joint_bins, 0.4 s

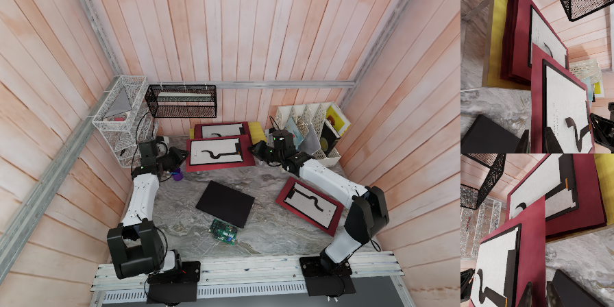R joints 29 97 80 -11 -14 53, 430 -20 256, 63 62 -47, 5 -63 -77, 13. L joints 11 82 65 -20 43 -39, 407 262 258, 69 -57 -45, 7 -56 82, 14. Camera -104 103 896, 62 -4 -78, -4 -100 2

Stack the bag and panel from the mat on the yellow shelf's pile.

114 162 167 121 118 121 30 119 166 159 139 122 124 30
